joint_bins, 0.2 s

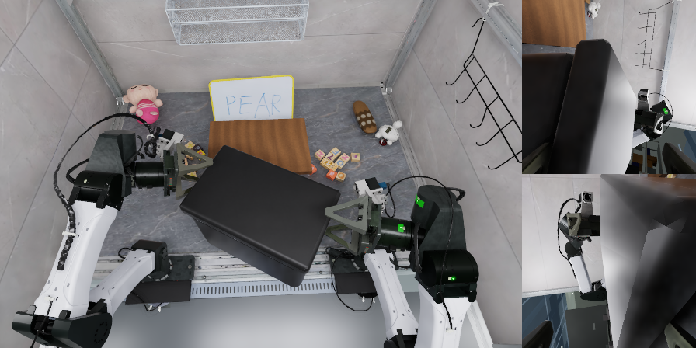R joints 0 13 57 -75 -72 62, 8 -140 335, 28 95 -16, -7 -15 -99, 93. L joints -10 45 56 -54 64 -47, 146 128 319, 16 -94 -30, 0 -30 95, 93. Camera -184 4 874, 50 -1 -87, -4 -100 -1

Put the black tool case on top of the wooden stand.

128 139 146 136 135 143 255 132 123 145 125 128 114 255
